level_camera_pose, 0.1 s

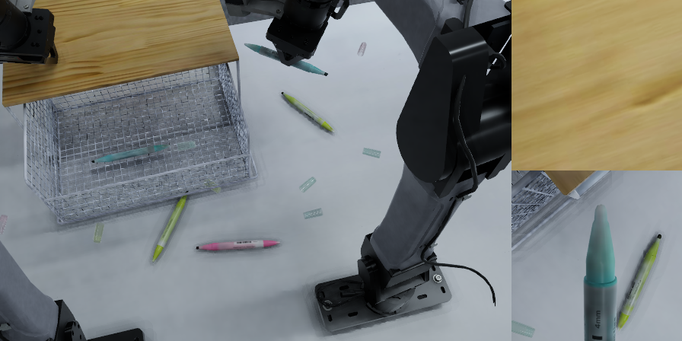R 48 493 484, -17 97 15, 40 -7 91, 12. L -329 504 493, 2 93 37, 100 1 -7, 27. Camera 703, 0 87 50, 100 0 0
R512623371483597515540493591012 L418626373502593537600501493027

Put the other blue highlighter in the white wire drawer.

R505618366486597519533487593000 L417629373502594535600500494027
